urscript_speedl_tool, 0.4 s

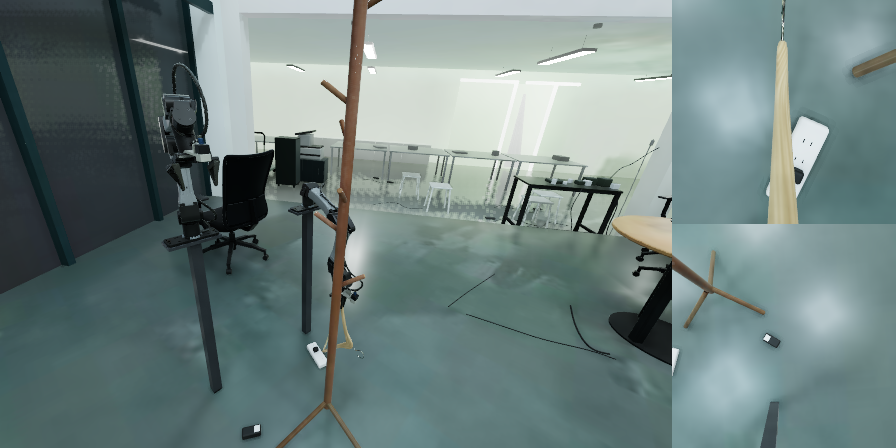R -396 239 837, 32 89 -33, -70 -1 -71, 93. L 80 994 1253, 19 97 -15, -59 -1 -81, 12. Camera 1417, 2 38 92, 100 -5 0

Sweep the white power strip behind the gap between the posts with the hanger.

speedl(in_tool([0.000, 0.000, 0.000, 0.00, 0.00, 0.00]), a=5) # right
rq_move(0) # right
speedl(in_tool([0.000, 0.001, 0.000, 0.00, 0.00, 0.00]), a=5) # left
rq_move(255) # left
